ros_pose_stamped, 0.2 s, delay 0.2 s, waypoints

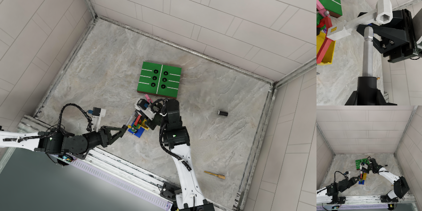R 277 13 229, 13 87 -47, -99 16 1, 21. L 162 46 251, 66 -64 -38, -5 -55 84, 21. Camera 128 -128 1012, 24 10 -97, 40 -92 0
right_pose: {position: {x: 0.2770, y: 0.0130, z: 0.2290}, orientation: {x: -0.555, y: 0.653, z: 0.338, w: 0.389}}
right_gripper: {position: 0.0210}
left_pose: {position: {x: 0.1616, y: 0.0462, z: 0.2513}, orientation: {x: 0.818, y: 0.150, z: 0.322, w: 0.452}}
left_gripper: {position: 0.0213}

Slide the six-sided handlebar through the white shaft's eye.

right_pose: {position: {x: 0.2775, y: 0.0135, z: 0.2289}, orientation: {x: -0.555, y: 0.650, z: 0.339, w: 0.392}}
right_gripper: {position: 0.0000}
left_pose: {position: {x: 0.1630, y: 0.0431, z: 0.2701}, orientation: {x: 0.802, y: 0.148, z: 0.325, w: 0.479}}
left_gripper: {position: 0.0000}
